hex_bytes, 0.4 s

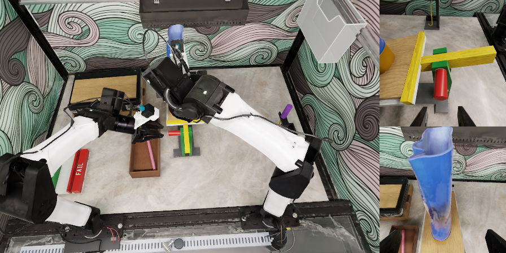R -27 473 455, -4 46 89, 100 -4 6, 92. L -107 664 389, 88 46 5, 7 -2 -100, 32. Camera 853, 0 85 52, 100 1 0

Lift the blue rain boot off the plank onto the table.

7F980180480380280B008800800800800800800A76
